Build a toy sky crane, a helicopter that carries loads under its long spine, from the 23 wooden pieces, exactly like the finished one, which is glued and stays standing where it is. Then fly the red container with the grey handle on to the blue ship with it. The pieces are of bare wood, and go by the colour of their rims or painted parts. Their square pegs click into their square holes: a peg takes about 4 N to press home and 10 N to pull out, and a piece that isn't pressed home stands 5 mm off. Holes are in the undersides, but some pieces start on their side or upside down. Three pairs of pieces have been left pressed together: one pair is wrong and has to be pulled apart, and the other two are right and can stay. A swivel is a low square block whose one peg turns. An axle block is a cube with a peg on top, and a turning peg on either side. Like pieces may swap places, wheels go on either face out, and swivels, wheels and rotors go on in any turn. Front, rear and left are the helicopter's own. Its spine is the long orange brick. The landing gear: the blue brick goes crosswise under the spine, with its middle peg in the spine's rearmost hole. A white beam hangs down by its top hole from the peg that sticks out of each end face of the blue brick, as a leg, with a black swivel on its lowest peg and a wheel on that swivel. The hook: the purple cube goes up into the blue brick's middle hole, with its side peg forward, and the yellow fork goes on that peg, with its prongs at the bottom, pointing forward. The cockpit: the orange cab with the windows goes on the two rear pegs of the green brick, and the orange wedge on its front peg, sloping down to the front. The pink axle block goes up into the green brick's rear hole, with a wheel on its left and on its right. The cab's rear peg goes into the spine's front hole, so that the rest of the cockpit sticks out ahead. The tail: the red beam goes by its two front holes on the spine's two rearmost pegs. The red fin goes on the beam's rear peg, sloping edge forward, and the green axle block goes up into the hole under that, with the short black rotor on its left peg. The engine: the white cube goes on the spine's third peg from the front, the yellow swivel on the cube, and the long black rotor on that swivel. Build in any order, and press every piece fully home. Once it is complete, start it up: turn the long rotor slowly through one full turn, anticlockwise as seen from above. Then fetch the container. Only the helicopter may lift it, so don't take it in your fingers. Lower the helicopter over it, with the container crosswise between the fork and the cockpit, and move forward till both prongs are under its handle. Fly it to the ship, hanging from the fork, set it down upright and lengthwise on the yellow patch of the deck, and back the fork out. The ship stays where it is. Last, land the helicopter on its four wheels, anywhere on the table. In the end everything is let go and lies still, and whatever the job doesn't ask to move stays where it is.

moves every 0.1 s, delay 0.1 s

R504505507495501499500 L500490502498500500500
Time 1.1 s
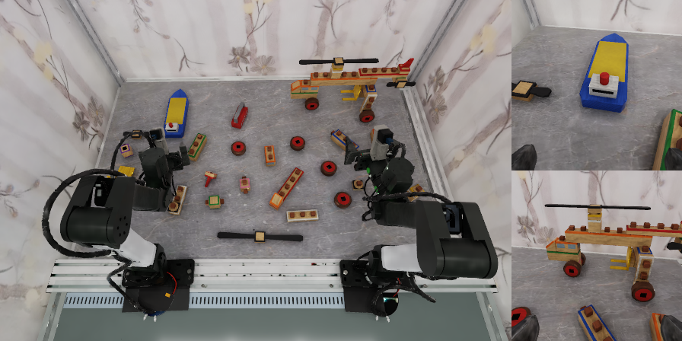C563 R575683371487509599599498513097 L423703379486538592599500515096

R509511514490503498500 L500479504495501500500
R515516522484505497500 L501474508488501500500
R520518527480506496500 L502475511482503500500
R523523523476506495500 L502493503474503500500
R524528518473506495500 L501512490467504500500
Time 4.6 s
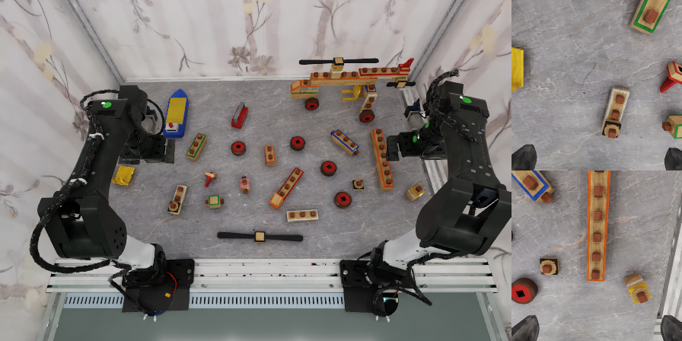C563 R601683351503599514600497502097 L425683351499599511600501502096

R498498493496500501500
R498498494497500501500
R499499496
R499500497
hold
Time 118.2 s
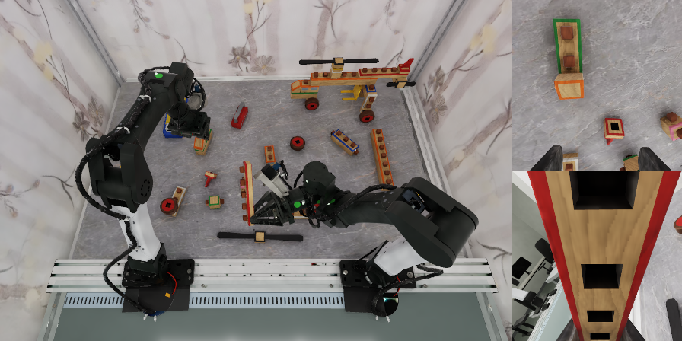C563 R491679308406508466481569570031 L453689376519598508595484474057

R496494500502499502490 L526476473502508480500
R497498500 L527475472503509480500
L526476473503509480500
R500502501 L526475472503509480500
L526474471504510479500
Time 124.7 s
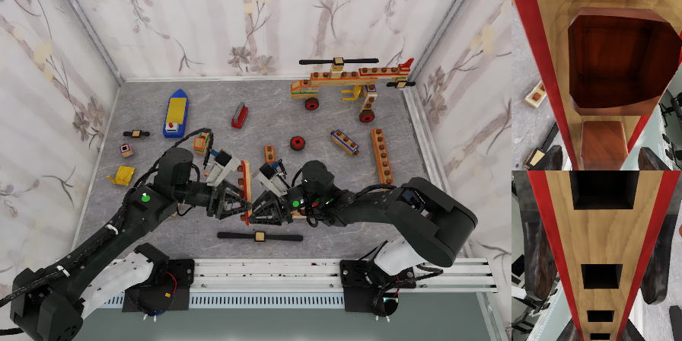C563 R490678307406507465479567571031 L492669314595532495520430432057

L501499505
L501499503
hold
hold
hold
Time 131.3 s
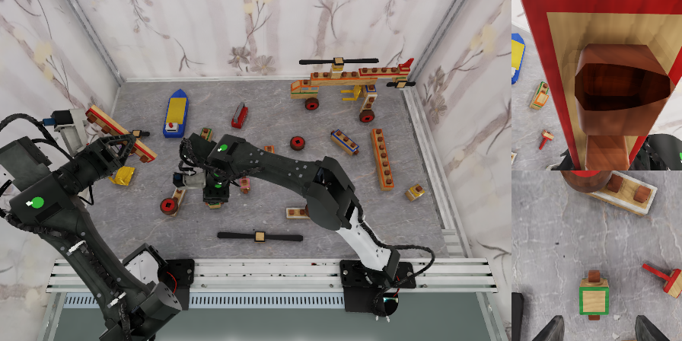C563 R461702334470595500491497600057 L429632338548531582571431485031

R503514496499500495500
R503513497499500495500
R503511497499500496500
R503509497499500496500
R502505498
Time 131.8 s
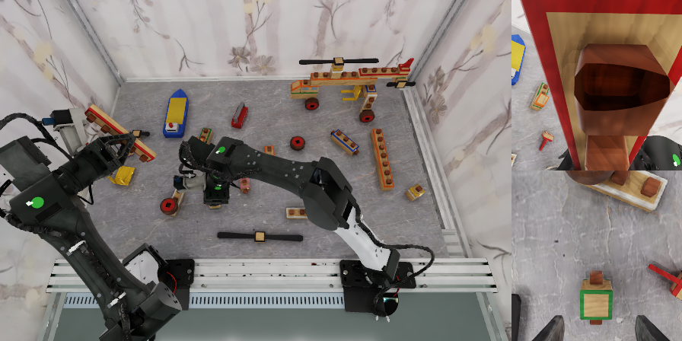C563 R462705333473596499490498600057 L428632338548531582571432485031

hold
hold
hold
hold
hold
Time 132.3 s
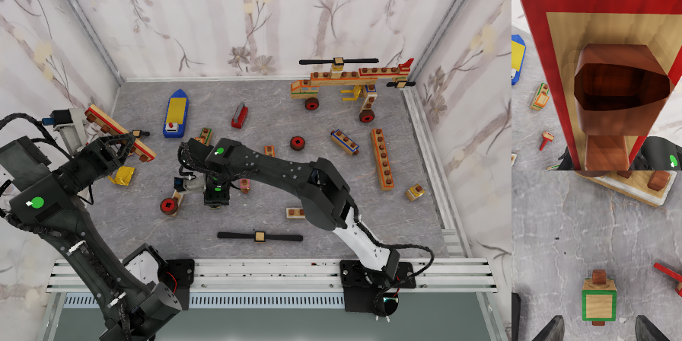C563 R462706333475597499490498599057 L428632338547531582571432485031

R497508500
R495515499501501499500
R495516499
R494520499
R495518500
R495517501
R497516501
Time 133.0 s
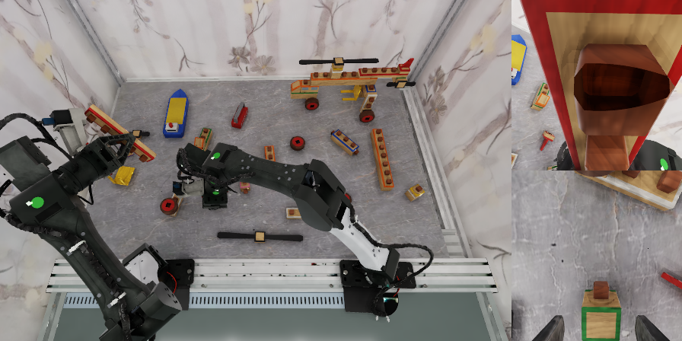C563 R460710332475597500490497599057 L428632338547532582572432485031

R499517500
R500518499
R500518498
R499519498
R500517498
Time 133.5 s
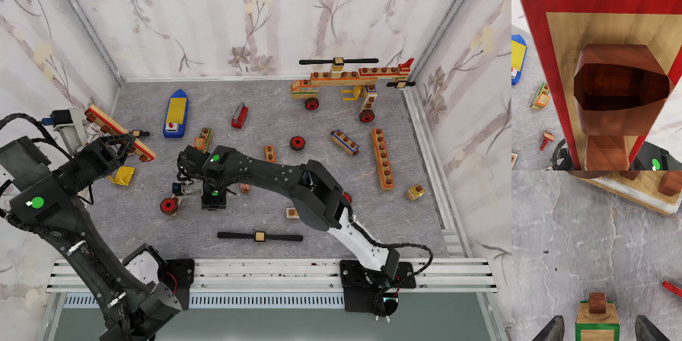C563 R459714333475597500490497599057 L428632338547532582572432485031

R501514498
R502511498
R502510499
R502510498
R503510498
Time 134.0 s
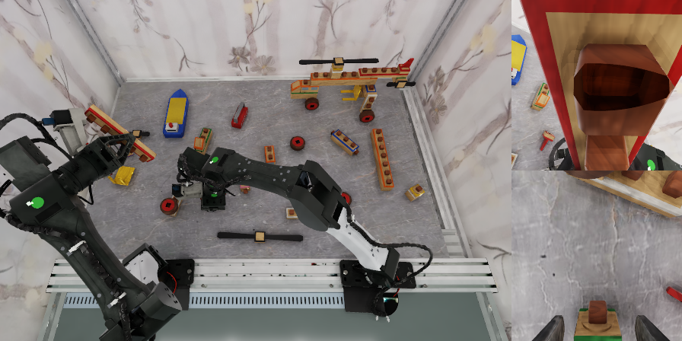C563 R458715333474597501490497599057 L428632338547532582572432485031

R502508498
R501505499
hold
hold
hold
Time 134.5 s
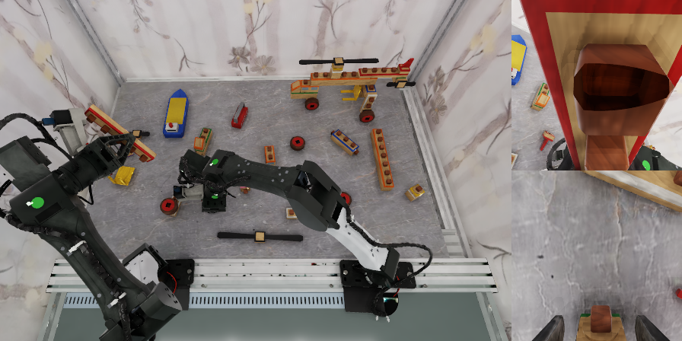C563 R459717332475597500491498600057 L428632338547532582572432485031

hold
R500500500500500500460 L512505496501504503490
R500500500500500500460 L524510493501508506490
R500500500500500500461 L534517489503512509490
R500500500500500500470 L536521487503512510490
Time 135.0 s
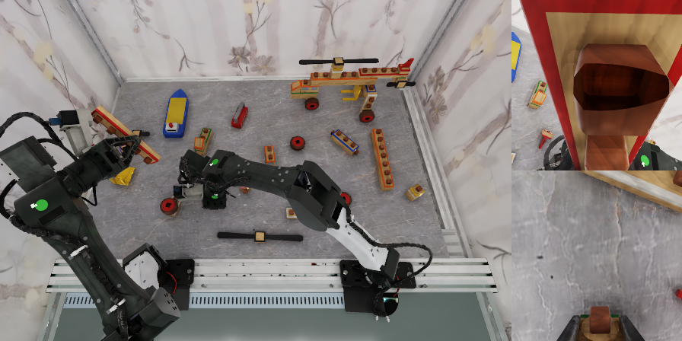C563 R459718332475597500491498600031 L435634336552533579573435478031

R500500500500500500470 L530520488504510510490
R500500500500500500470 L527519488505510509490
L526520488506510509490
L522518489506508508490
R500489500 L523517487509509507490
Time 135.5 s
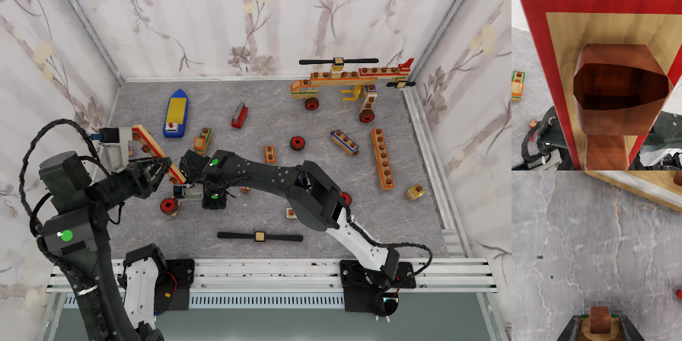C563 R459718332475597500491498600031 L450641326563534570574448458031

R500478500 L522516486511509507490
R500474500 L517514489509507505490
R503464504498504502490 L517512487512508503490
R509459507495508504490 L517512486514509502490
R510464506495508504490 L513510489511507501490
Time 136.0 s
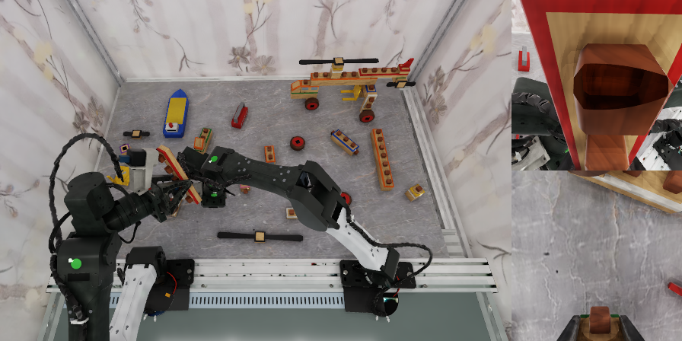C563 R460714332477597499493500600031 L460649317573530562568459439031

R514455509493512507490 L514506487513508499490
R518445513491517511490 L515505486515509496490
R523439513489520513490 L524506490516511494490
R526439512487522513490 L530501499516510492490
R522445508487520513490 L533494519512502492490
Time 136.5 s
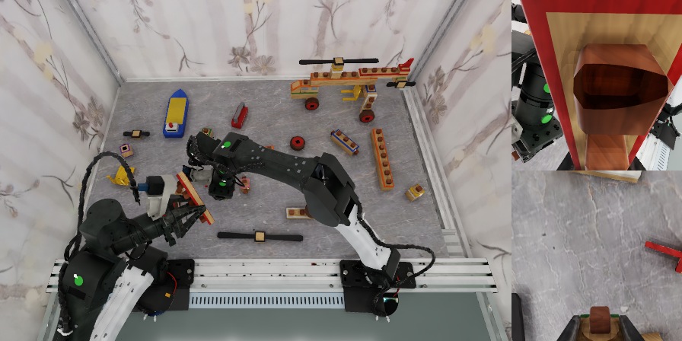C563 R468703337471596494513510599031 L470655306587521545549468419031

R519453503488518511490 L533488533510494492490
R517459500488515510490 L532483539508490492490
R520457500488516511490 L532485535507489492490
R523453499486518512490 L530486527507491491490
R527448499486520514490 L519483517507493490490
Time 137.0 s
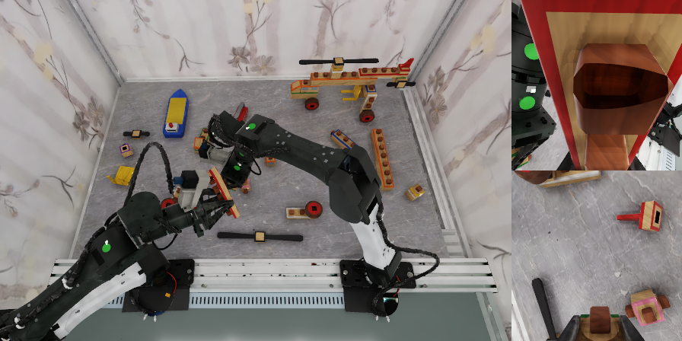C563 R476695340463592489532523592031 L483658313588519544547472417031

R527445501486521515490 L508482514506493490490
R527447499485521515490 L500482510505494491490
R525449497485520515490 L500486506504496493490
R525453493484519515490 L500491504502497495490
R526454492484519515490 L500493504502497495490
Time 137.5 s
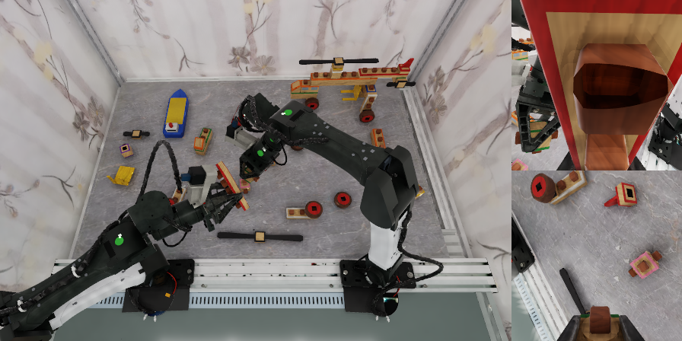C563 R489683341450586486553542574031 L486655316587513548550473417031

R526454490484518516490 L500495503501498496490
R526453490485518517490 L500496502501499497490
R525455488485518517490 L500497500
R525456486485517517490
R524457484484517517490
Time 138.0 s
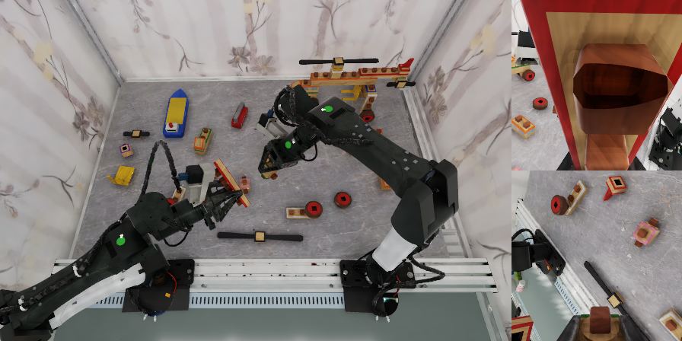C563 R503672338436575486564563544031 L486653317586508550550472418031

R524459483484516518490
R523461482484516518490
R523462481484515518490
R519465479484514518490
R517468478484514519490
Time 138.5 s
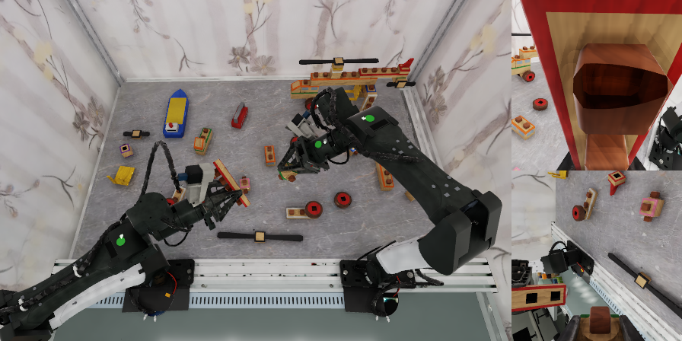C563 R514664333424564489562577516031 L486653317586508550550472418031

R496482482488509515490
R476493489494504512490
R462500496498501509490
R468498500501500507490
R472496505503502507490
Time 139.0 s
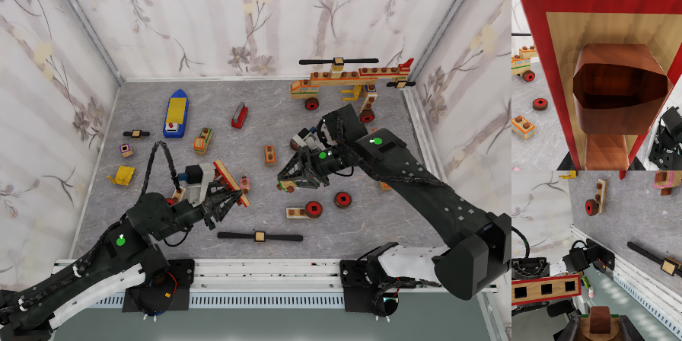C563 R510666325417554487555583497031 L486653317586508550550472418031

R474496506505503506490
R475498503505502506490
R477497503505502505490
R482494506505502505490
R485492505505502505490
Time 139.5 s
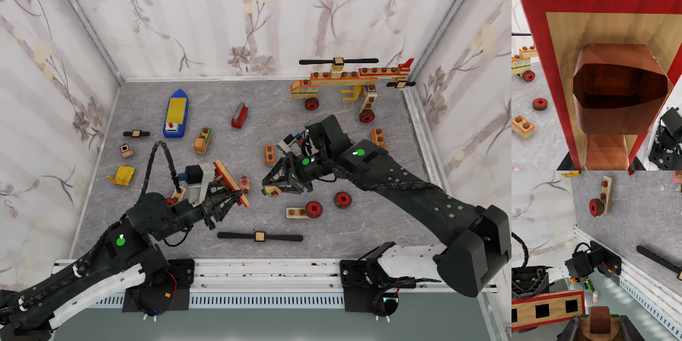C563 R502669324416553488554584496031 L486653317586508550550472418031

R488491503505502505490
R489491501505501505490
R489490500505500504490
R489489500505500505490
R489489500505500505490
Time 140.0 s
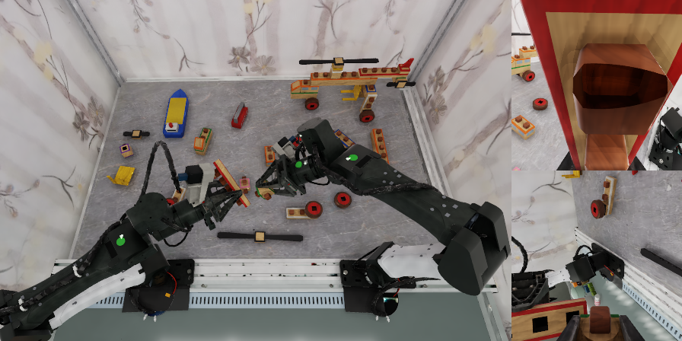C563 R498669323416553489553584495031 L486653317586508550550472418031

R492489502505500505490
R495490503505500504490
R496490504505500504490
R497490503505500504490
R497489503505500504490
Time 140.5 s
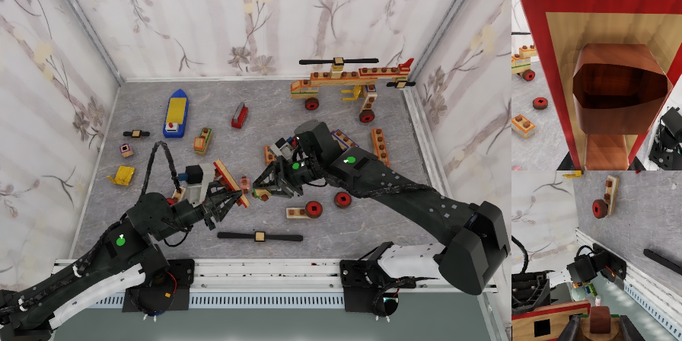C563 R497669323415552490553585495031 L486654317586509550550472418031

R497490503505500504490
R497490502504499504490
R498491501503499503490
R499493500502499502490
R500494499
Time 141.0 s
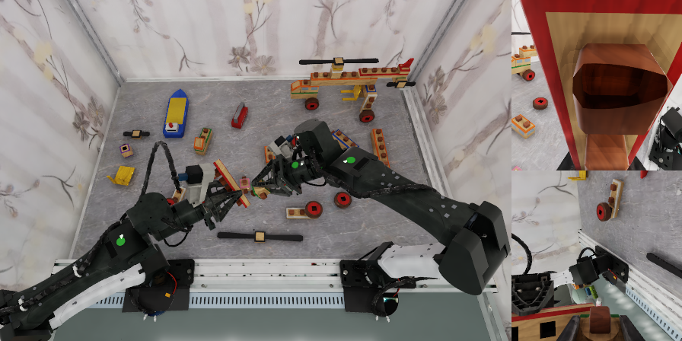C563 R496668324414551491551586497031 L486654317586509550550472418031

R500494499
R500494499
R500494499
R500495500
R499496500
R499497500
R499497500
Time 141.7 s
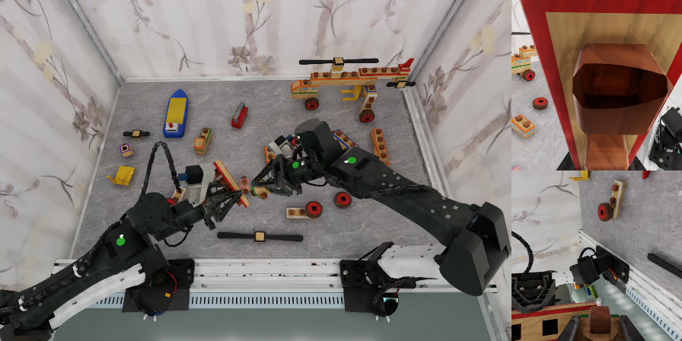C563 R496668323414551491551586498031 L486654317586509550550472418031

R500497500
hold
hold
hold
hold
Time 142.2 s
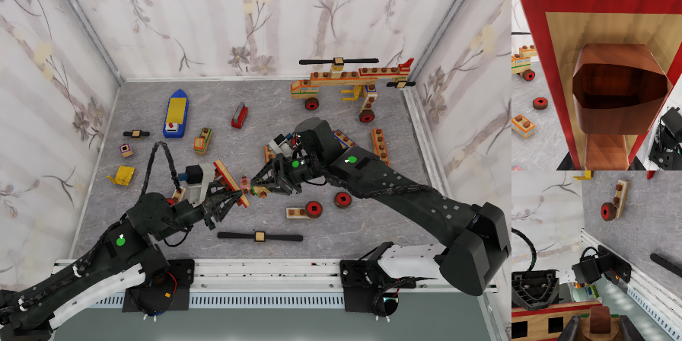C563 R496667323414550491550587499031 L486654317586509550550472418031

hold
hold
R498500498
R496499497
R495499496501500499490
R494499496
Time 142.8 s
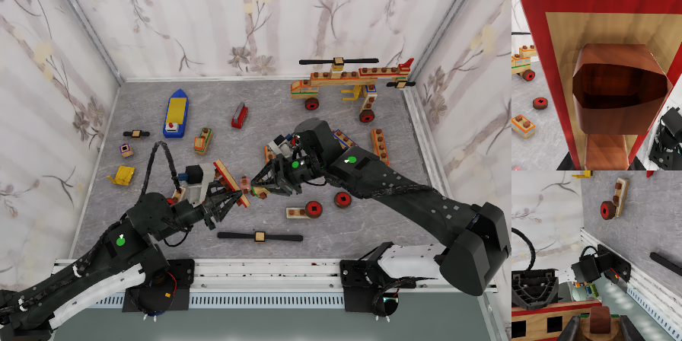C563 R496667323414550490550587499031 L486654317586509550550472418031

R494499498501502498490
R494500499500503498490
R494501499500504498490
R496502501500504498490
R497501502500504498490
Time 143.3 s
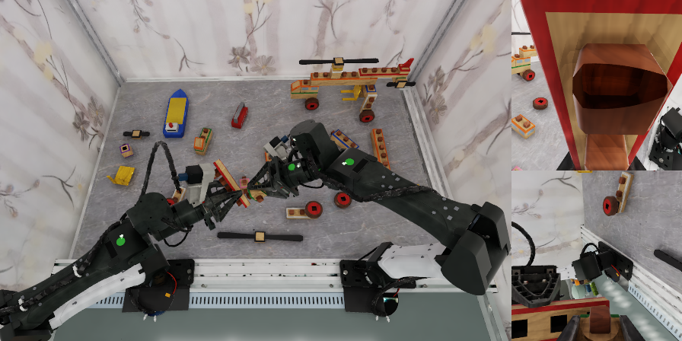C563 R493666320414551490551586501031 L486654317586509550550472418031

R499501504500503499490
R499500503500503499490
R499501503
R499501503
R499500503
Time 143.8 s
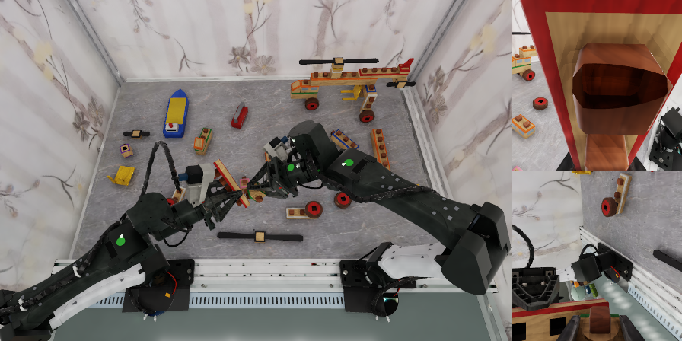C563 R493666321415551491552586500031 L486654317586509550550472418031

R499500502
hold
hold
hold
R499498499
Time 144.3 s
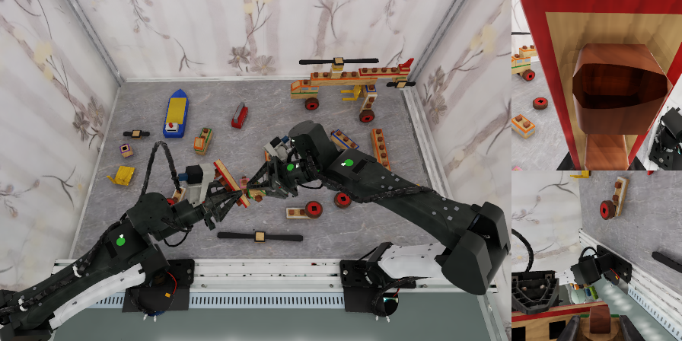C563 R493666321415552492552585499031 L486654317586509550550472418031

R498497498
R498497498
R498496498
R499496498
R499496497
R499496496
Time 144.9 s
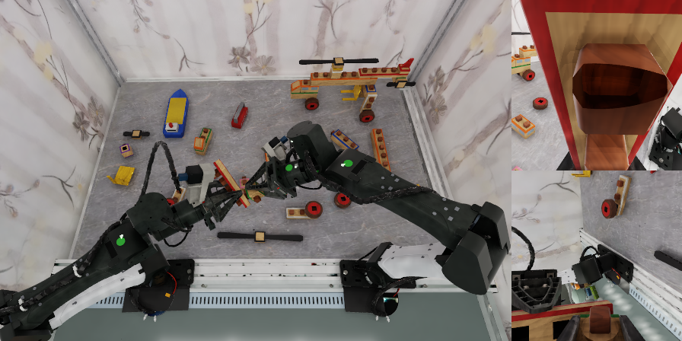C563 R492665321415552492552585499031 L486654317586509550550472418031

R499496495
R498497495
R498497495
R498497495
R498497495
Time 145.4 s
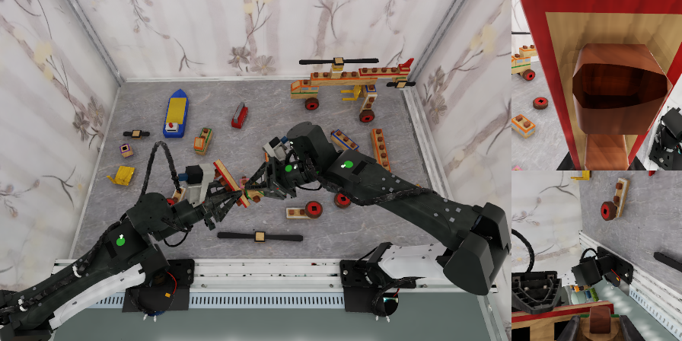C563 R492665321415553494553585498031 L486654317586509550550472418031

R498497495
R498497495
R498497495
R498497495
R498497495
R498497495
R498497495
R498497496
R498497496
R498497496
R498497496
R498497496
R498497496
R499497496
R498497496
R498497496
R498497497
R498497496
R497498496498496504490
R497499497497495506490
R496500497494492509490
R495502497491490513490
R494504497488487516490
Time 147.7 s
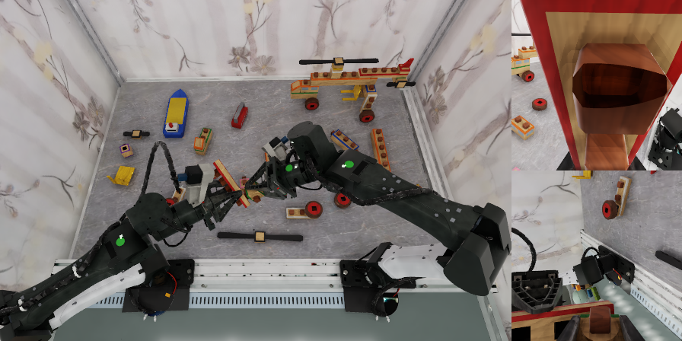C563 R492665320414550491550587497031 L486653317586508550550472418031

R494506497487486517490 L500503500
R493507496486485517490 L500502500
R493506495486484518490
R492505489489486514490 L503498501
R492503483493487510490 L505494501501501498490
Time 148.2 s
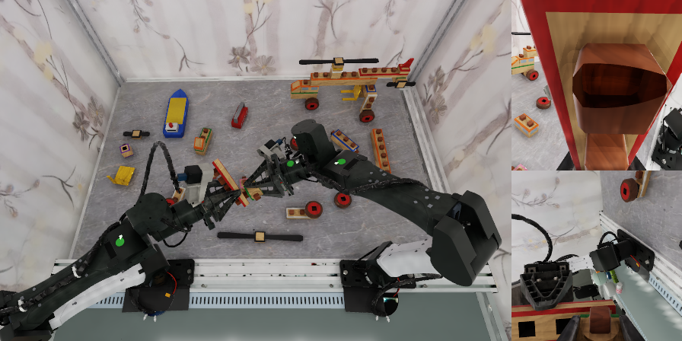C563 R491667322408531475535593488031 L485654318585510552553473419031

R492501481496489506490 L506491501502502497490
R492500480497489505490 L507489502502502496490
R493501479496490507490 L507489501502502496490
R493501480494491510490 L507489501502502496490
R494501480497493507490 L507490501502502497490
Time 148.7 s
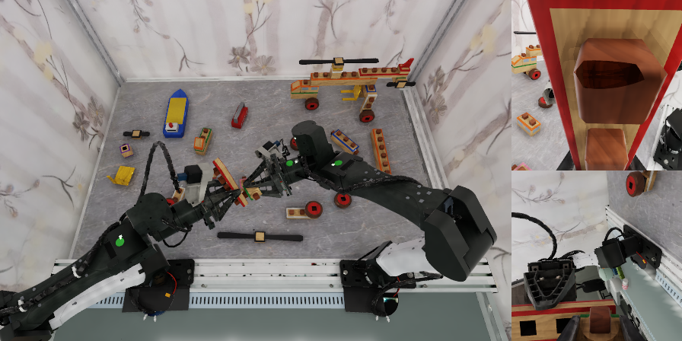C563 R490668322408528474532594486031 L485654318584510553553473420031

R495500480501495502490 L507490501502502497490
R495499481503492498490 L507489500502502496490
R495499481504489495490 L507489501502502497490
R494499482502485498490 L506489501502502497490
R494501483499483501490 L506490502502501497490
